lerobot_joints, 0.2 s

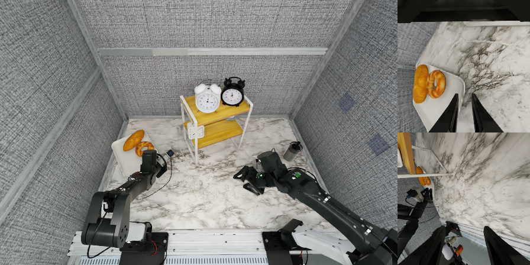R joints 32 59 47 -43 -20 66, 199 -110 165, 28 58 -76, -35 -68 -65, 66. L joints -5 80 31 6 0 44, 357 274 69, 73 -6 -68, -53 -68 -51, 24. Camera -120 72 880, 64 0 -77, -1 -100 0
{"right_j1.pos": 32.2, "right_j2.pos": 58.6, "right_j3.pos": 47.4, "right_j4.pos": -42.6, "right_j5.pos": -20.0, "right_j6.pos": 65.6, "right_grip.pos": 71, "left_j1.pos": -4.6, "left_j2.pos": 79.8, "left_j3.pos": 31.3, "left_j4.pos": 5.6, "left_j5.pos": 0.0, "left_j6.pos": 44.3, "left_grip.pos": 26}

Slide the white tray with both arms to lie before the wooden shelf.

{"right_j1.pos": 32.2, "right_j2.pos": 58.6, "right_j3.pos": 47.4, "right_j4.pos": -42.6, "right_j5.pos": -20.0, "right_j6.pos": 65.6, "right_grip.pos": 72, "left_j1.pos": -5.1, "left_j2.pos": 76.6, "left_j3.pos": 32.3, "left_j4.pos": -9.6, "left_j5.pos": -20.6, "left_j6.pos": 56.1, "left_grip.pos": 26}
